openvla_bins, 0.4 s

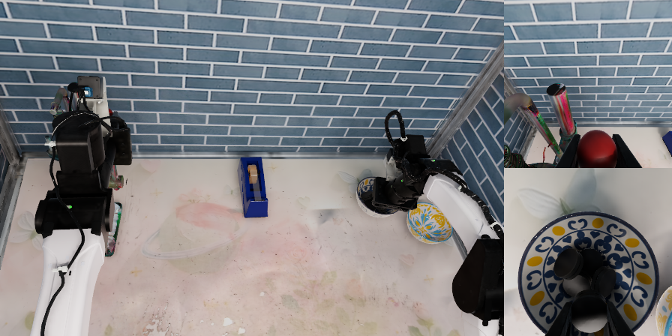R 333 87 1065, -10 32 94, 99 16 5, 33. L -252 -85 711, -13 -62 77, 98 1 18, 32. Camera 888, 14 -62 -77

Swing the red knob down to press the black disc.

128 129 129 128 128 128 128 130 151 119 121 129 128 52
